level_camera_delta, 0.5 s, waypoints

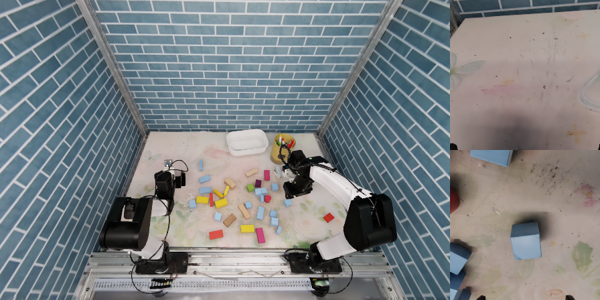R 315 780 378, 1 100 1, 96 -1 28, 52. L -260 787 502, -13 40 91, 99 11 10, 94. Camera 884, 1 77 64, 100 -1 0

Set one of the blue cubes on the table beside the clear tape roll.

R500569501498486500505
